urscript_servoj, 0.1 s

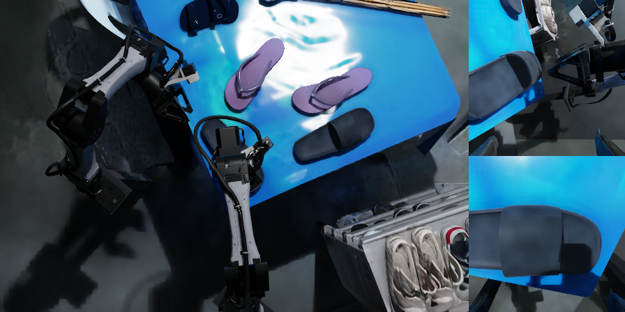R joints 48 128 118 -79 8 58, 312 -1 117, 11 -7 -99, -18 -98 5, 92. L joints 9 119 82 -86 71 57, 332 206 151, -2 -96 -28, -39 -26 88, 79. Camera 264 -24 1331, 5 5 -100, 64 -77 0
servoj([0.8314, 2.2270, 2.0583, -1.3858, 0.1391, 1.0107]) # right
rq_move(0) # right
servoj([0.1638, 2.0844, 1.4301, -1.4952, 1.2359, 1.0004]) # left
rq_move(37) # left

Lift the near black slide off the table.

servoj([0.8365, 2.2460, 2.1181, -1.3996, 0.1295, 1.0355]) # right
servoj([0.1553, 2.0942, 1.4614, -1.4989, 1.3012, 1.1001]) # left
rq_move(39) # left
